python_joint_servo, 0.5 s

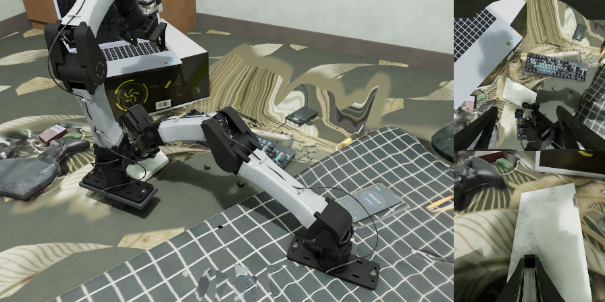R joints 79 161 136 -23 7 9, 153 362 47, 25 63 -73, 92 -39 -2, 17. L joints 13 78 99 -85 7 11, 278 342 372, 45 -2 -89, 0 -100 3, 92. Camera -584 -310 822, 71 33 -62, 42 -91 0
right.servo_j([1.374, 2.809, 2.370, -0.394, 0.128, 0.162])
right.gripper.move(0.017)
left.servo_j([0.224, 1.367, 1.725, -1.478, 0.125, 0.189])
left.gripper.move(0.092)

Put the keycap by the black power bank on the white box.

right.servo_j([1.367, 2.834, 2.376, -0.382, 0.138, 0.153])
right.gripper.move(0.003)
